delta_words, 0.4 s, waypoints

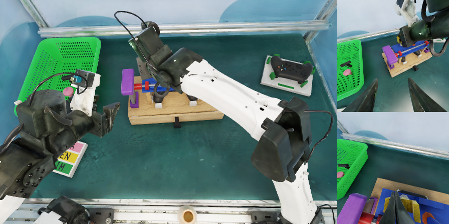R -73 506 451, -23 63 74, 96 2 28, 0. L -182 457 274, 33 50 80, 93 0 -38, 59. Camera 708, -4 88 47, 100 5 0

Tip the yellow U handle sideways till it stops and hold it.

R right 30 up 11 near 20 tipnear 1 cw 6 tipright 1 L right 0 open 1
